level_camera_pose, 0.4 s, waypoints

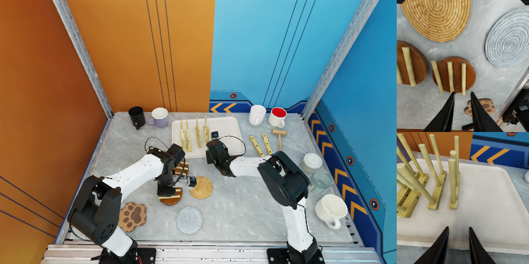R 81 834 591, -10 59 80, 99 -5 16, 33. L -119 803 359, 0 100 0, 7 0 -100, 28. Camera 874, 0 76 65, 100 0 0
R520709398490559580599495516033 L470701340500600500507500400028

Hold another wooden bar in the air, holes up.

R558702391479553582597500525034
